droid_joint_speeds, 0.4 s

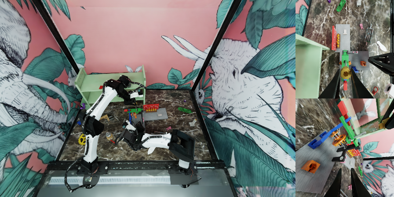R joints 70 102 61 -18 62 -4, 268 1 128, 92 -7 -39, 31 -50 81, 19. L joints -27 124 136 -83 25 53, 386 32 229, 5 -52 -85, -99 -12 1, 22. Camera -106 -46 891, 63 -2 -77, -1 -100 2

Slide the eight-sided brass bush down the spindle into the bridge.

[0.00, 0.00, 0.00, 0.00, 0.00, -0.02, 0.80, -0.02, 0.01, 0.02, -0.01, -0.02, 0.00, 1.00]
